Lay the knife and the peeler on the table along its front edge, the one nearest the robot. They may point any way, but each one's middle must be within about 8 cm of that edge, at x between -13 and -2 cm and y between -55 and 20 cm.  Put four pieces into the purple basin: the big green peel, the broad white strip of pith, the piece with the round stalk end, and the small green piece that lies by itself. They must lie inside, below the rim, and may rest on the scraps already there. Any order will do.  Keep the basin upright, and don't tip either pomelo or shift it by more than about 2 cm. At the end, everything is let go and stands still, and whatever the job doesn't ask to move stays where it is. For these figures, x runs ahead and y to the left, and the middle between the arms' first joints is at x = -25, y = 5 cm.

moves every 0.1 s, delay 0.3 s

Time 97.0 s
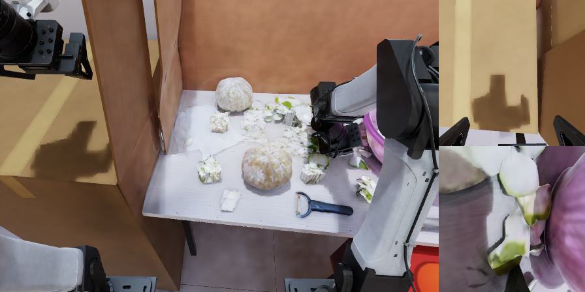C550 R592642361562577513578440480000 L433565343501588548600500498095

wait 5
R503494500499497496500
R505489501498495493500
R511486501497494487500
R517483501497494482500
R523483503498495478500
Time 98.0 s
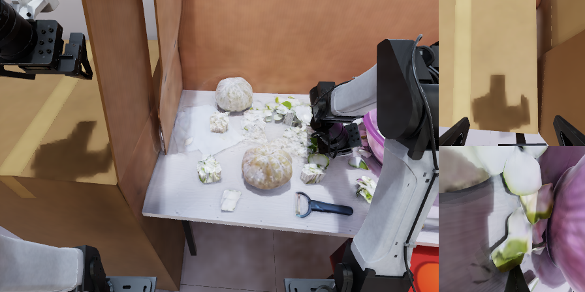C550 R591642361562577513578441482000 L433565343501588548600500498095

R525483505499496477500
R522484507501498480500
R520488507501499482500
R520492505501499484500
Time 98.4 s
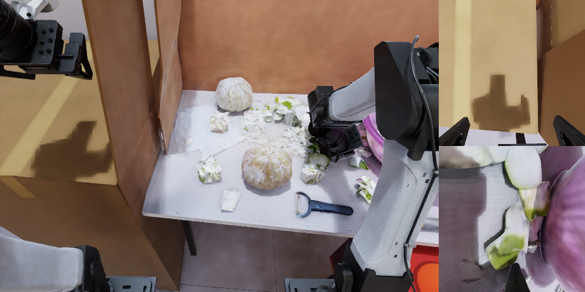C550 R594642359569571513572432490000 L433565343501588548600500498095

R519495503500499485500
R518496502500500487500
R518496503501501489500
R518497503501502491500
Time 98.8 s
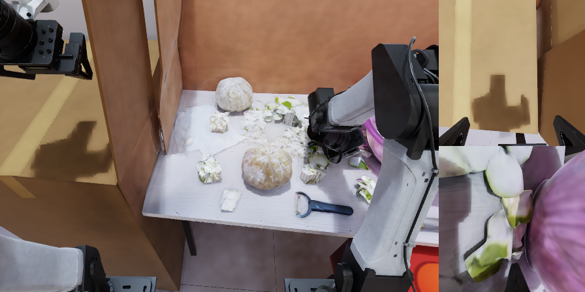C550 R597640360577562516564423493000 L433565343501588548600500498095

R516498502501502493500
R515498500500503494500
R512497500500503494500
R511497499500503494500
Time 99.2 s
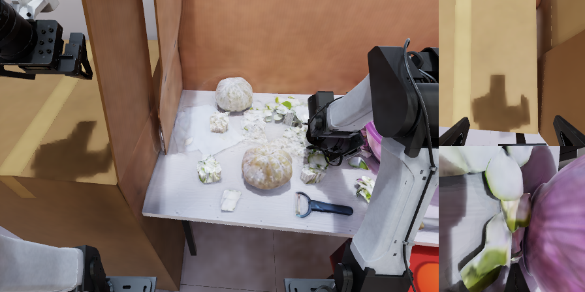C550 R599640361579558518560420495000 L433565343501588548600500498095

R511497499500503494500
R511496500501503494500
R509497500501502495500
R507497500501502497500
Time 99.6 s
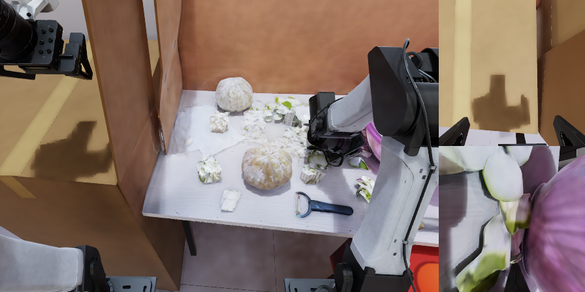C550 R599640361580557518559419495000 L433565343501588548600500498095

R503498501
hold
hold
hold
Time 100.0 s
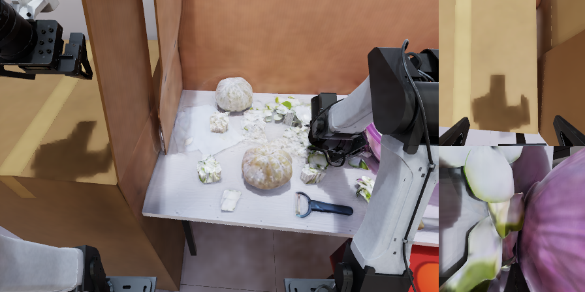C550 R602640361583554516555417493000 L433565343501588548600500498095

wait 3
R500502501
R500504501
R500506501
R500506501
R499506500
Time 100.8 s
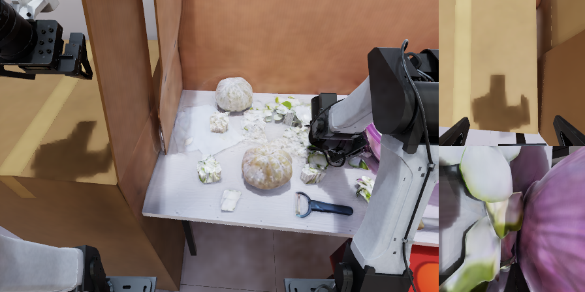C550 R602640361583553516555417493000 L433565343501588548600500498095

R499506500
R498506499
R498506499
R497506498
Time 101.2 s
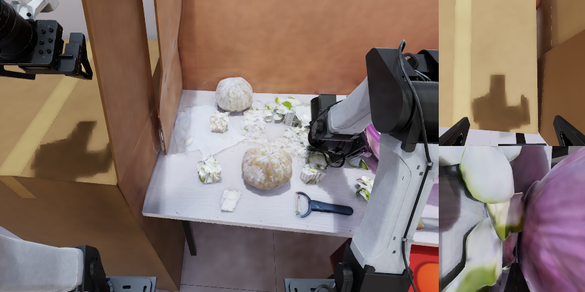C550 R602640361584552516554416493000 L433565343501588548600500498095

R497507498
R498507498
R498507498
R498507498
R497507498
R496507497
R495507497499499503500
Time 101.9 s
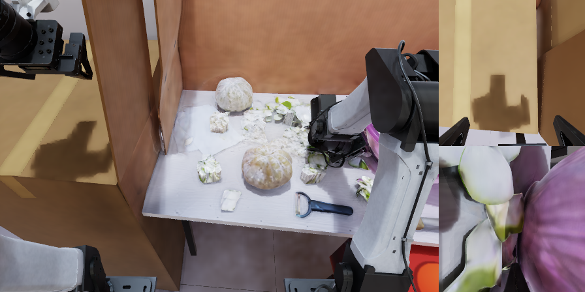C550 R602640361584552516554416492000 L433565343501588548600500498095

R494507497499499504500
R492507497499499505500
R491507496498498507500
R489506496498498508500
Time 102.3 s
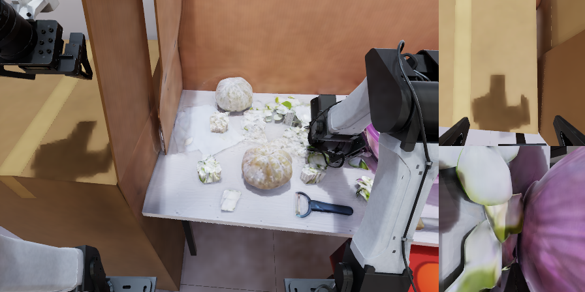C550 R602640361584552516554416490000 L433565343501588548600500498095

R487506496497497509500
R485505497497497511500
R483505497497496513500
R482504498498496514500
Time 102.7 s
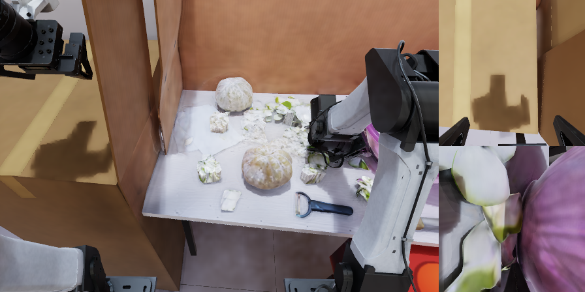C550 R602640361584552516554417487000 L433565343501588548600500498095

R481502499498496514500
R481502500499496514500
R482498501500497512500
R482498502501497512500
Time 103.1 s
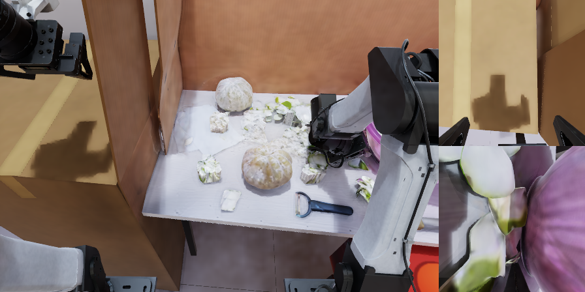C550 R601642360580558515560421488000 L433565343501588548600500498095

R482500502501497512500
R481500502501497513500
R480499502501496513500
R480500502500496513500
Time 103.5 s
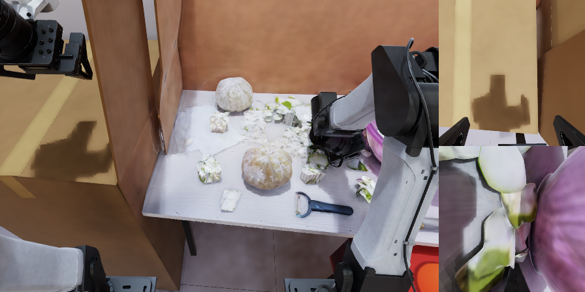C550 R598642360576564515565425488000 L433565343501588548600500498095

R481500502500496512500
R483500502500496510500
R485499501500496509500
R486499501500496508500
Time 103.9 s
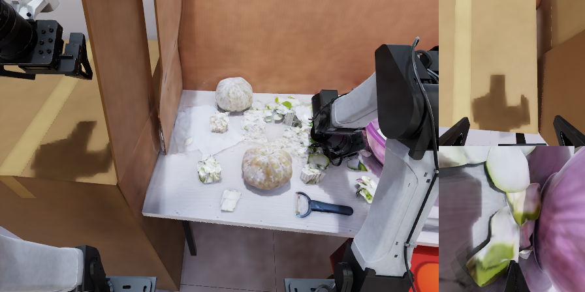C550 R597642360571568516570430487000 L433565343501588548600500498095

R487499501499497507500
R487499501499497506500
R489499501499497505500
R493499501500498504500
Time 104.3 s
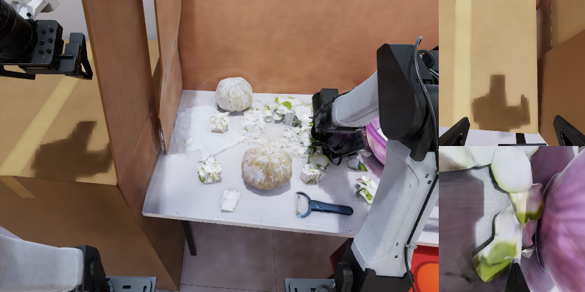C550 R596642360569570517572432487000 L433565343501588548600500498095

R497498501
R500500500
R500500500
hold
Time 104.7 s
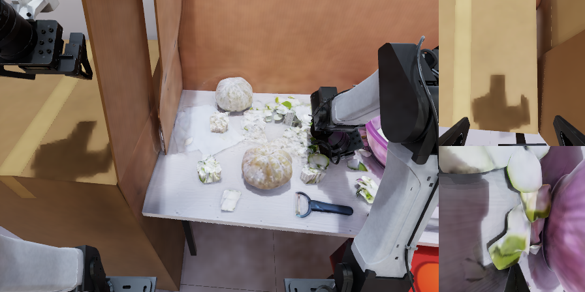C550 R592642360565574518576436489000 L433565343501588548600500498095

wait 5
R500495501500500501500
R499490501501500502500
R496480502502500510500
R494471504503501517500
R492457505506502524500
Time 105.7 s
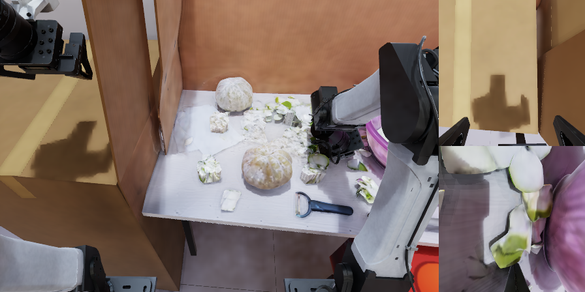C550 R592642360564575518577437489000 L433565343501588548600500498095

R491448504508503528500
R489442497507502531530
R485440491505501534530
R483441487503501531540
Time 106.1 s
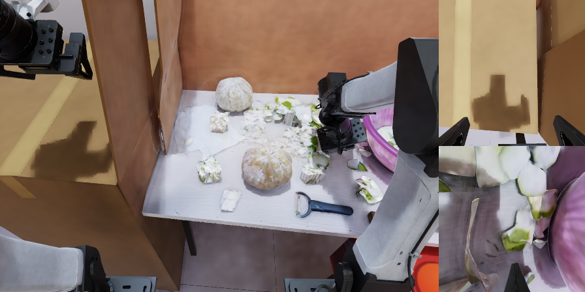C550 R587636361547586521588455489000 L433565343501588548600500498095

R481442483502500528531
R483451482500500520540
R486459483500500514525
R494474488499501507511
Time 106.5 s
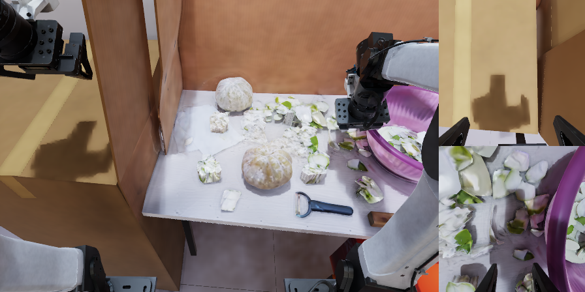C550 R583617361518595527598486485048 L433565343501588548600500498095

R501485492
R507491496
R510491499502502498500
R511490502503502497500
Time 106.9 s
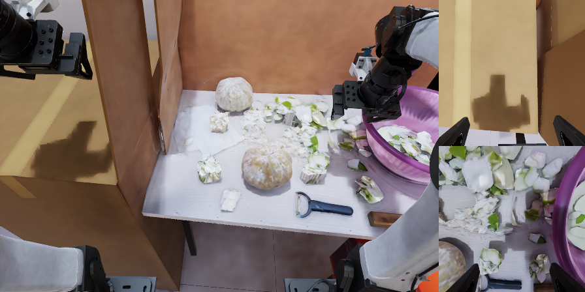C550 R576607357501596527599503486079 L433565343501588548600500498095

R512490503504502496500
R511490504504501496500
R508492503503501497500
R506494504503500497500
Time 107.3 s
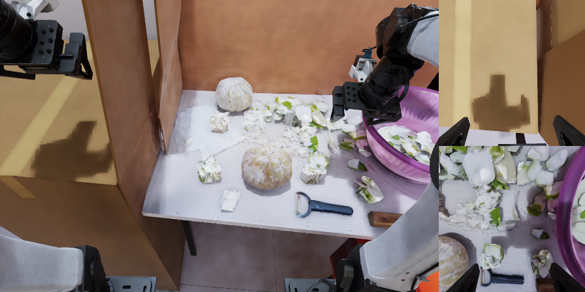C550 R576607356499597525599504485079 L433565343501588548600500498095

R504497503
R503499502
hold
hold
